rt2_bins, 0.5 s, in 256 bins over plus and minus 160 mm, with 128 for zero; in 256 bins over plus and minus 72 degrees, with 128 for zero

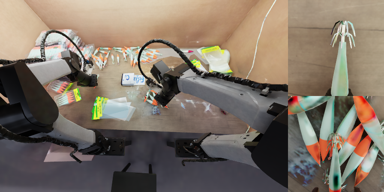R 227 -68 59, 5 7 -100, 74 -68 -1, 37. L 342 337 35, 26 0 -97, 1 -100 1, 15. Camera 29 6 568, 40 4 -91, 2 -100 -4

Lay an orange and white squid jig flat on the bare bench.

0 129 129 114 128 128 128 158 128 128 120 128 128 128 255
